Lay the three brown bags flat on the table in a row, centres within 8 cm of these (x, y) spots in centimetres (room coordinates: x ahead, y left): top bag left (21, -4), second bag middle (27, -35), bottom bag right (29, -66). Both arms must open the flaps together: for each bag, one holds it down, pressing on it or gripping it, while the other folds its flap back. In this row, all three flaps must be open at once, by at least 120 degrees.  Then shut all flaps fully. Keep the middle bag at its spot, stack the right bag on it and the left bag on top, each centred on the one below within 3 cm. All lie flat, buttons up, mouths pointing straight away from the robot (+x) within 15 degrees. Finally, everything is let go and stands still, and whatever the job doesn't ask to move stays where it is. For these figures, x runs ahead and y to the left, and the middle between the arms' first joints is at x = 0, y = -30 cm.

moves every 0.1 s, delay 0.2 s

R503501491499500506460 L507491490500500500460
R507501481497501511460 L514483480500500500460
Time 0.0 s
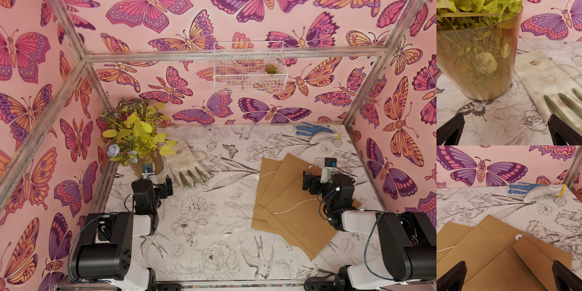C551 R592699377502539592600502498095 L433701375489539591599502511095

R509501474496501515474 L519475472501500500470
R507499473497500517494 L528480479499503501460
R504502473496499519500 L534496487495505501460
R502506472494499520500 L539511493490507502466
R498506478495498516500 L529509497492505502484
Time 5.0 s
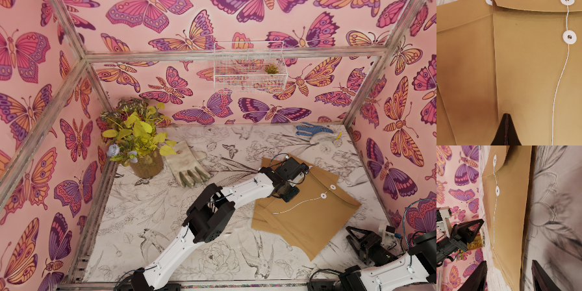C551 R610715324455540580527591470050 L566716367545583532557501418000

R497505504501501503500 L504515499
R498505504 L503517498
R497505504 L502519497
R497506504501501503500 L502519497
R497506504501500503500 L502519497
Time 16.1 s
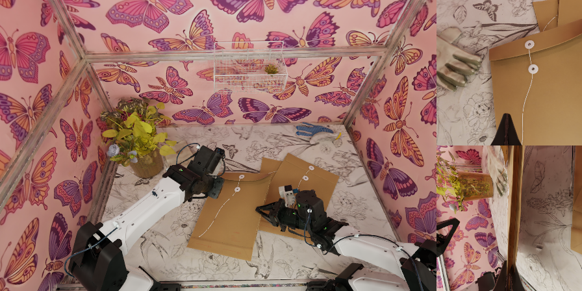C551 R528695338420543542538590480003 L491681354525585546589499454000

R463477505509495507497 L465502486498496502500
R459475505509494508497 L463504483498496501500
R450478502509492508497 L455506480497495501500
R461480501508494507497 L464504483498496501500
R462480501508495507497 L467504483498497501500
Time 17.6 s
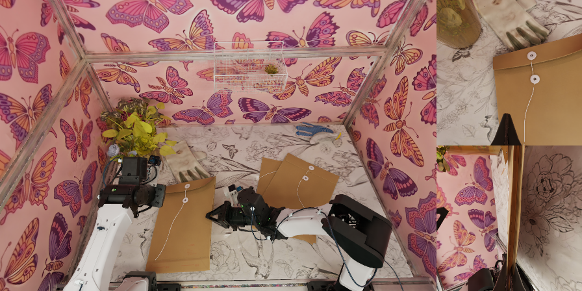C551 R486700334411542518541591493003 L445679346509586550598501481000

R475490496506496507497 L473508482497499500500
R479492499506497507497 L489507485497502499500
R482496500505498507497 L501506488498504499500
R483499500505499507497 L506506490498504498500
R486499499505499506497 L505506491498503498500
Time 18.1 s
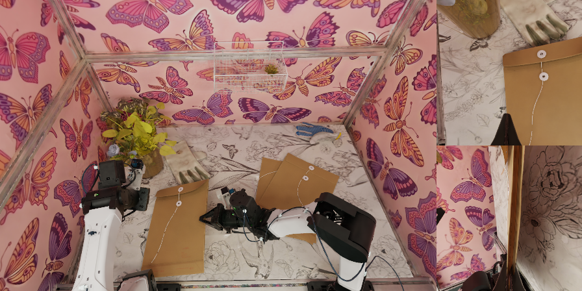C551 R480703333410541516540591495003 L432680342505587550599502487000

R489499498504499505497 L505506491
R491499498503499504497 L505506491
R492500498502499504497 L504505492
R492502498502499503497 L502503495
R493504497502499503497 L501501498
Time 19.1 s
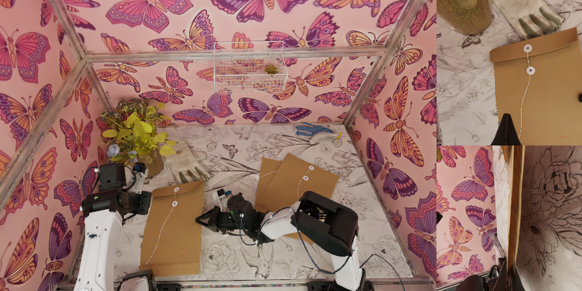C551 R476707333408536516536593499003 L434681340508587548599500483000

R496500496
R496500496
R496500497
R497499498
R498499498
R499499499
hold
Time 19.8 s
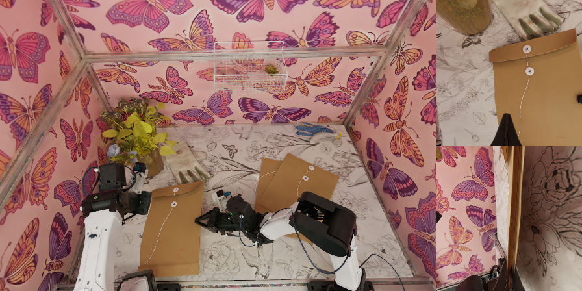C551 R476708333408535517536593499003 L434681340508587548599500483000

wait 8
R495498499
R492499498500498500497
R493508498500498498497
R498518500500499496497
R500521500500499493523 L514503505500502500500
R502523500500500490523 L528506509501504500500
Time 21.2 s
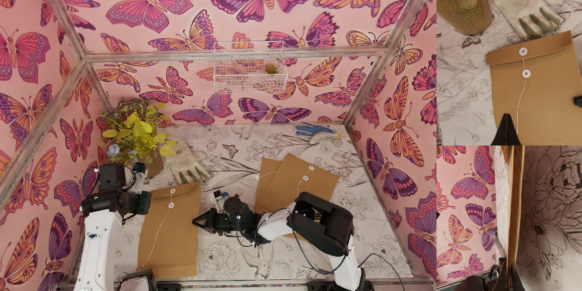C551 R473708332407535515535594500003 L434681340508587548599500484000

R502523499500500487517 L540508513501506500500
R500512501501501491500 L530507512501503500500
R501508503502501494520 L527506515502501500500
R504508504502502496520 L529506517503501500500
R505509505502502497510 L536508519503503500500
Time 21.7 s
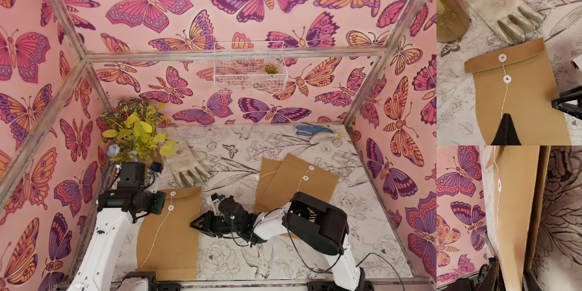C551 R472714330411543512544590500030 L446683342514588546597499474000

R504507505502503498500 L529506516503502500500
R510506505502503496500 L528505517503501500500
R516504506502503495500 L531504518503501500500
R522504505502502493500 L539505519503503500500
R521501506502502494500 L530501518504502500500
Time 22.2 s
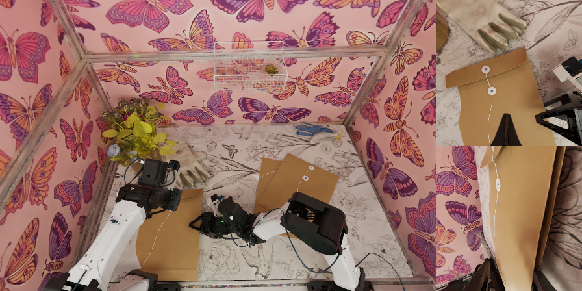C551 R473716330412546512546589500044 L459687346517588545594499467000

R520493507503502492500 L530497521506502499500
R519488508503503489500 L534494524507502498500
R521487508503503486500 L543495525507504498500
R518488509503503488500 L535495521506503498500
R526483511503505492505 L534495521506503498500
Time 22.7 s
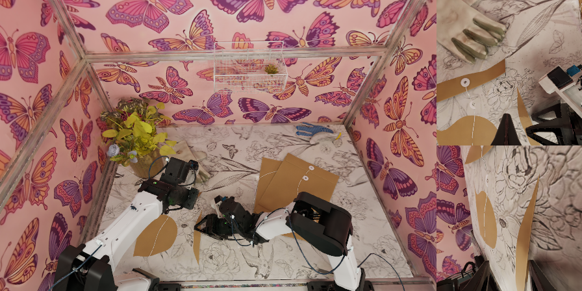C551 R478719329417555510555583500044 L473692350520588542591499459000

R536479512503508496505 L536495523506503498500
R545472513503510499500 L544497524506505498500
R537475512503509500500 L537496520506504498500
R537478512503509501500 L536496520506503498500
R541482511503509501500 L538496521506504498500
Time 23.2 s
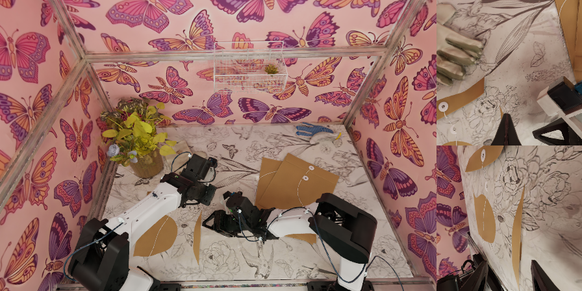C551 R487712330421560515560580499049 L487695355524588541588499452000

R549484510502511501500 L545498523506505498500
R539482510503509501500 L537498519505504498500
R538484509503509502500 L537498518505504498500
R542490509502509502500 L539497520505504498500
R551494508502510501500 L546499522505505498500
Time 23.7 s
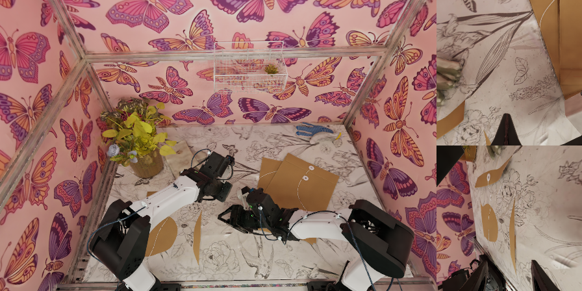C551 R500705333421557523558582496049 L500697359528587541583499445000

R540492508502508502500 L538499518504504498500
R537491506503506503500 L537500516504505498500
R540495505502506503500 L539500516504505499500
R548499503502507503500 L547501518504507498500
R538496503503506503500 L540502514504506499500
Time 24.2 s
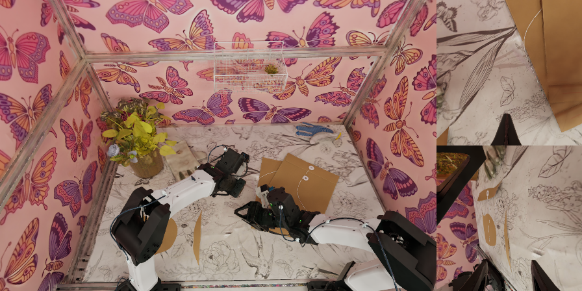C551 R516703336423555532555583490049 L513699365532586540580499440000

R536495502504505503500 L538503513503506499500
R538495503504505503500 L540503514503507499500
R546497503503506503500 L547504517503508499500
R537498502503504502500 L538505510502507500500
R535500499502503502500 L534510506501508500500
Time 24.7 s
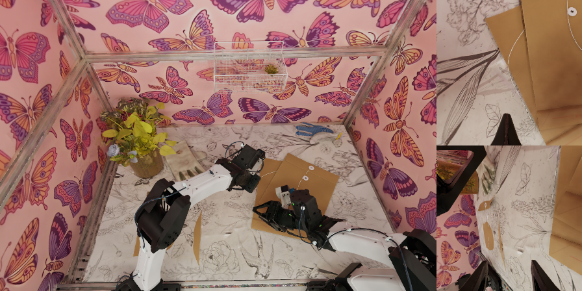C551 R532703338425552541551585486049 L528701371536584540575500434000

R537502497501503502500 L531512505501508500500
R545503497501505502500 L536514508501509500500
R534502495501503502500 L531512506501508500500
R532503493500502502500 L526512503500506500500
R534505493500501502500 L522512501500505501500
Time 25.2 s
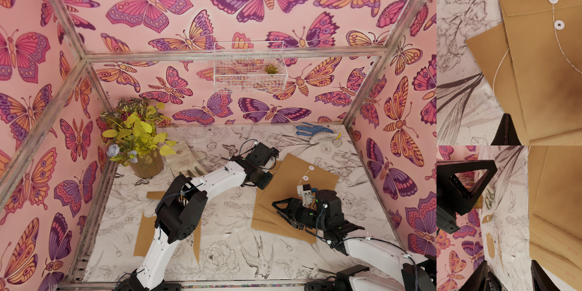C551 R549701342428547551546587484049 L541705376540583539570500428000

R543505495500504502500 L523513503501504500500
R531504493 L519512501501503501500
R528503490500500502500 L517513500
R530502491501500503500 L517512501
R539501495502503504500 L518512503
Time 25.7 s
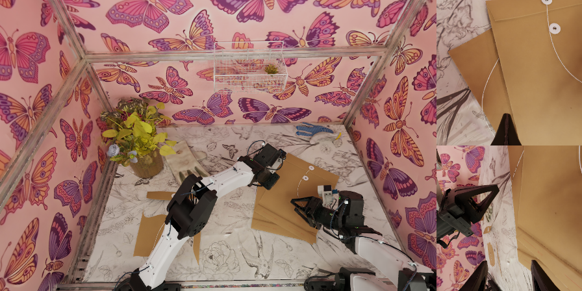C551 R564701344432545557543588481049 L547709377541583537567500426000

R528499496502501503500 L514511502
R526496497503500503500 L513512502
R529495497504500503500 L513512502
R539496499503503504500 L514513503
R528497497503501503500 L512512501
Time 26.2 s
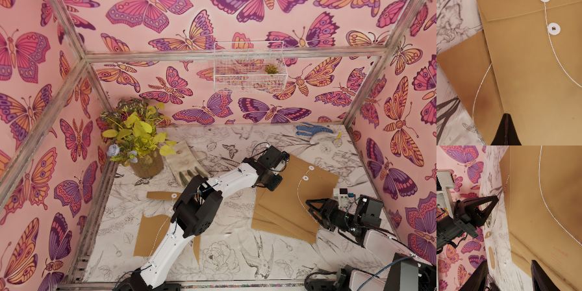C551 R578703344435543563538590478049 L551713378541583536566500425000

R525499496503501503500 L510508500
R526500496503502504500 L509504501
R532502498503504505500 L508501501
R530506500503502504500 L508501501
R524509501503500503500 L507503500
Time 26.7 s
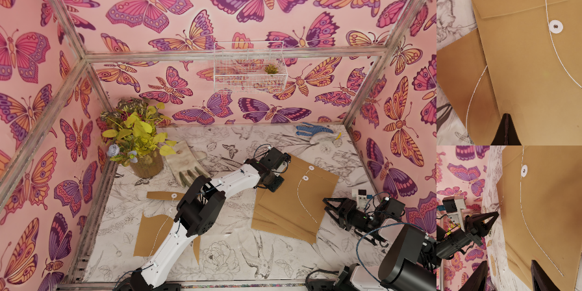C551 R594704346439541568534591476049 L553716378541584536565500424000

R518512502503499503500 L507503500
R514514502503499502500 L506502500
R510514502503499502500 L504501501
R508514502503499501500 L502500503
R506506501503500501500 L500499503
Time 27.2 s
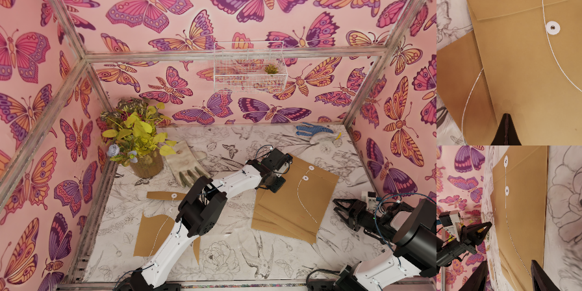C551 R605711348440539569531592476049 L554716378541584536565501424000

R502504501504500501500 L500505502
R500502501503500501500 L499510501
R498504500503501502500 L499515500
R497504499502501502500 L497517499
R495504498501501503500 L496520498
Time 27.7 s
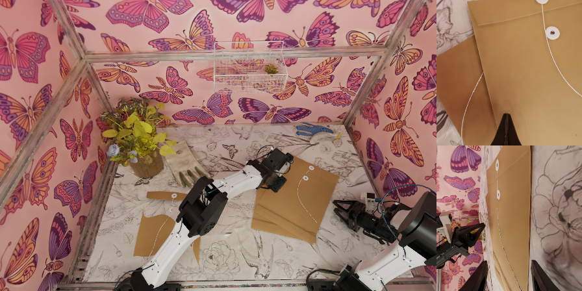C551 R607716350440539570533592477049 L556716379542582538565501424000

R493505497500501504500 L495520497
R492507496499500505500 L495519497
R492507496499500505500 L495518497
R492505496499500505500 L495516497
R493504495498500504500 L495514497
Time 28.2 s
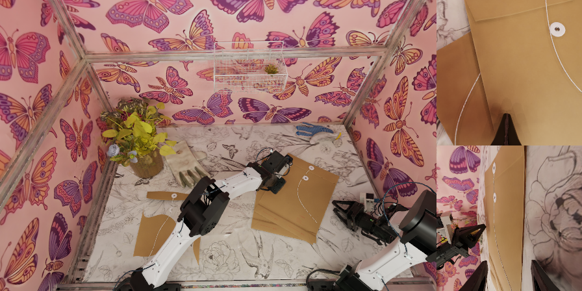C551 R607718351440538571534592479049 L556720379542582538566501424000

R493504494497501503500 L495512496
R493505493496501503500 L495511496
R493505493496501503500 L494510496
R494505492496501503500 L494511496
R494505493496500503500 L494511496497500502500
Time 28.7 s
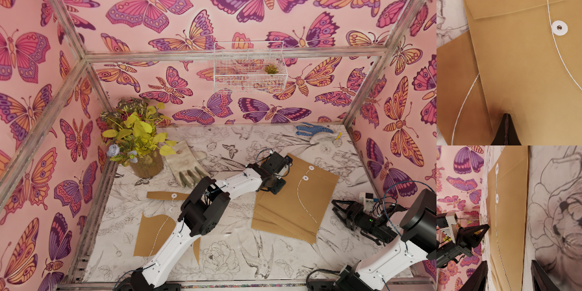C551 R607718352440535572533593482049 L556721380543582538566501424000

R495505494495500502500 L495509496
R497504495496500501500 L494509496497500502500
R497504495496501501500 L495509495497500502500
R498504496496500501500 L495509495497500502500
R499503497497500500500 L494509495497500503500
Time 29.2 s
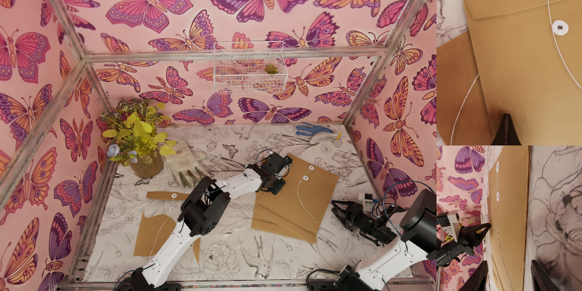C551 R606718351439534572531593482049 L556721380543581539566501425000

R501503498 L494508495497500503500
R501503499 L494508495497501503500
R502503499 L495508494497501503500
R502503499 L495508494497501503500
R502503499 L496507494498501502500
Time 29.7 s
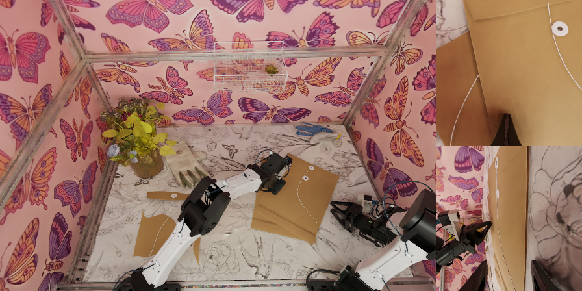C551 R605718350438534571529594480049 L556722380544581539566501425000

R502503499 L496507495498501502500
R502503500 L496507495498501502500
R502503500 L496507495497501503500
R502503500 L496507495497501503500
R502503500 L496507495497501503500
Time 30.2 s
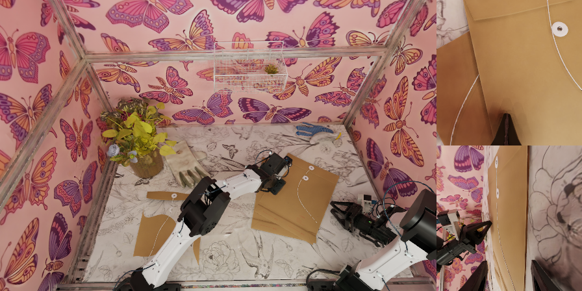C551 R605718350438534571529594481049 L556722380544581539566501425000

R502503500 L496507495497501503500
R502503500 L496507495497501503500
R502503500 L496507495497501503500
R502503500 L496507495497501503500
R496500503 L496507495497501503500
R491498506 L496507495497501503500
R487497508 L496507495497501503500
R487497510 L496507495497501503500
R489497512 L496507495497501503500
R489496513 L496507494497501503500
R491494510503501503487 L496507495497501503500
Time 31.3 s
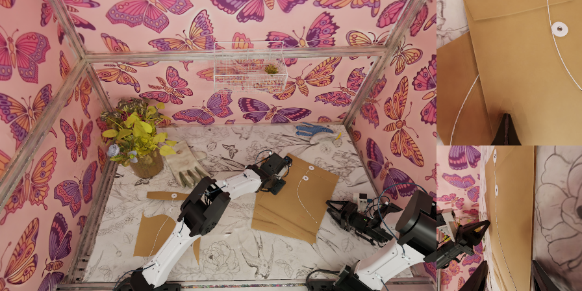C551 R601718351439538570531592478049 L556722380544581539566501425000

R494493508504501505487 L496507495497501503500
R497482506507500508472 L496507495497501503500
R497471507510498510478 L496507495497501503500
R496460507512497508474 L496507495497501503500
R495450508513496506484 L496507495497501503500
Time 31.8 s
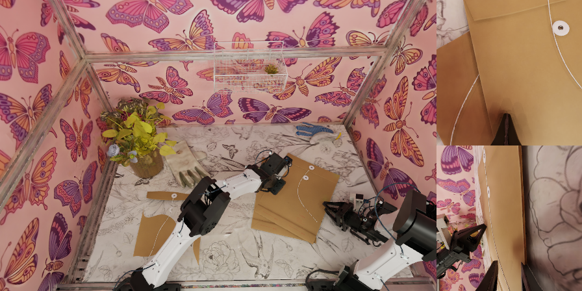C551 R599720352442541570530591471021 L556722380544581539566501425000

R495452508511495504493 L496507494497501503500
R496466505505497503495 L496508495497501503500
R498479504502497504500 L496493495497501503500
R498483503503498505500 L495479495497501503500
R498484504504498505500 L496466495497501503500
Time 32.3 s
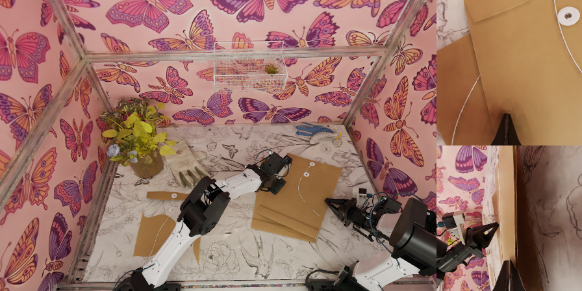C551 R598711353441537571531592478003 L556721380544581540566501425000

R498485503504498505497 L498461496
R498485503504498505497 L502452500
R498485503504498505497 L507443505504501495500
R498486503504498504497 L511438508506501493500
R498488503505498503497 L515435511508501491500
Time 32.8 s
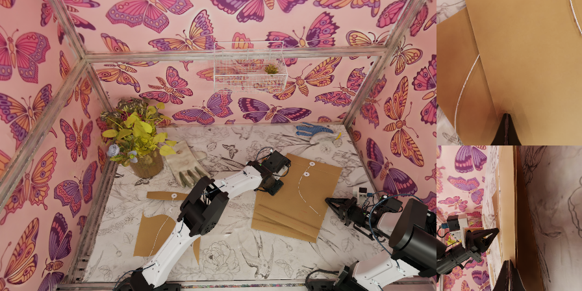C551 R598711354440538571531592476003 L551721376535588532566501425000

R499489502505498502497 L516434512509501490500
R499492502504498501497 L517435513509501489500
R499493502504498501497 L516437513509501489500
R499493502504498501497 L516437514510501489500
R499494502504499500498 L516438513510501489500
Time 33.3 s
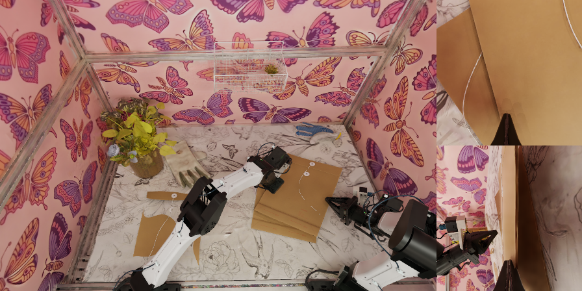C551 R598709354439536571528593476003 L551716375533590529566501425000

R500494502504499500498 L516439513510501489500
R500495502504499499498 L516441513510501489500
R501496502503499499498 L517444514510501488500
R501497502 L516447513510501488500
R501499502 L516449513510501489500
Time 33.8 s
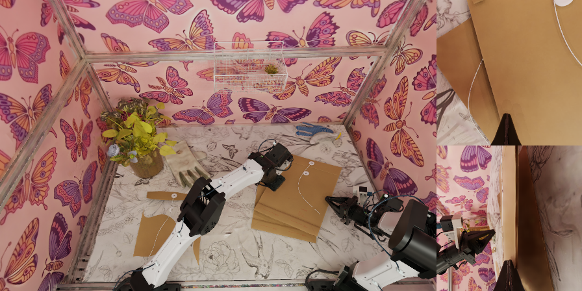C551 R598708354438534570527594478003 L551712375533590529566501425000

L517449513510501489500
L517449513511501488500
L515453513510500489500
L511464509508500492500
L507478506505500495500
